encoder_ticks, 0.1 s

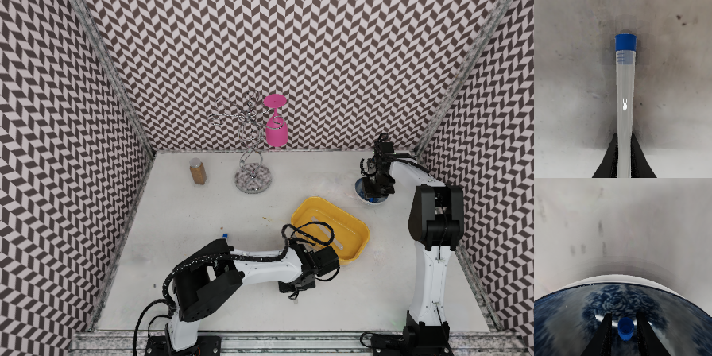R joints 0 132 106 -53 -1 -1, 490 -306 23, 19 0 -98, 1 -100 0, 26. L joints -66 110 71 -47 -13 -72, 178 0 14, 21 3 -98, 12 -99 -1, 13. Camera -111 68 878, 63 1 -78, 0 -100 -1
2046,3545,3249,1450,2042,2037,26,1300,3296,2851,1512,1906,1231,13

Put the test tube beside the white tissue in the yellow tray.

2048,3533,3250,1451,2041,2041,27,1301,3307,2849,1516,1908,1226,0
